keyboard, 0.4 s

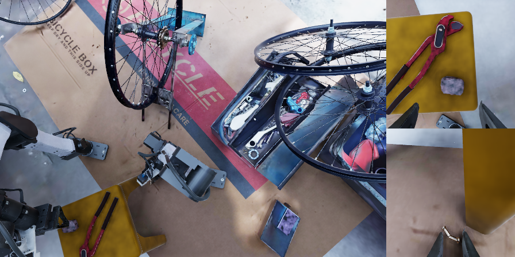R -291 1000 -26, -55 56 -62, -74 1 67, 20. L -485 681 -156, 14 90 -42, -96 2 -28, 74. Camera 1013, -11 98 18, 99 11 0

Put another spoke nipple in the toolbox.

R> r1 x13 L> x1
